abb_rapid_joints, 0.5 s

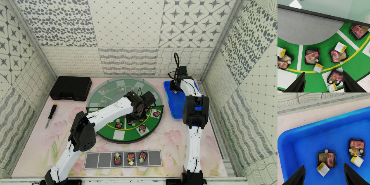R joints -3 140 120 -37 3 6, 603 -351 54, 52 -10 -85, -18 -98 0, 66. L joints -52 134 126 -73 -14 -64, 335 -56 96, 26 4 -96, 23 -97 2, 63. Camera -110 -61 874, 63 -1 -77, -1 -100 1
T_ROB_R: MoveAbsJ [-3.1,139.8,120.3,-37.1,3.5,6.1], vmax, fine, tool0;
T_ROB_R: g_MoveTo 66.3;
T_ROB_L: MoveAbsJ [-52.2,134.3,126.1,-73.3,-14.4,-64.3], vmax, fine, tool0;
T_ROB_L: g_MoveTo 63.3;

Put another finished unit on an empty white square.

T_ROB_R: MoveAbsJ [-3.7,140.2,121.1,-37.4,2.6,4.8], vmax, fine, tool0;
T_ROB_R: g_MoveTo 66.7;
T_ROB_L: MoveAbsJ [-52.3,136.3,127.8,-74.9,-15.3,-64.3], vmax, fine, tool0;
T_ROB_L: g_MoveTo 63.2;
